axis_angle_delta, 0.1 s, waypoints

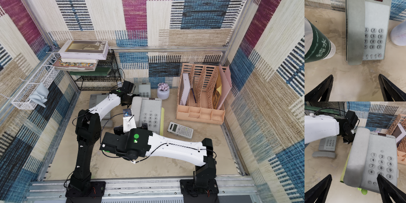R 203 35 320, 86 7 -51, 10 -99 5, 93. L 529 78 102, 51 -18 -84, 0 -98 20, 91. Camera -133 -53 896, 64 -1 -77, -2 -100 -1

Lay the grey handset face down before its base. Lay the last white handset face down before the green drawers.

right position: -0.3 0.5 1.5; rotation: 0.88 -0.11 -0.47 4.1; gripper: 9.4
left position: 1.6 -0.4 0.9; rotation: 0.10 -0.86 0.50 4.4; gripper: 9.1
